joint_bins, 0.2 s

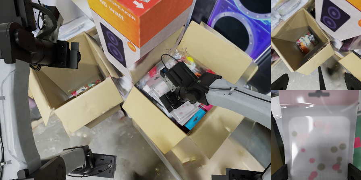R joints 48 111 76 -37 2 6, 287 4 472, 23 21 -95, 67 -75 0, 91. L joints 14 78 99 -83 7 12, 280 359 737, 48 0 -88, 0 -100 0, 92. Camera -3 101 1200, 39 7 -92, 11 -99 -3

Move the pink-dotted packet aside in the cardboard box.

127 125 133 121 128 127 255 128 128 128 128 128 128 255
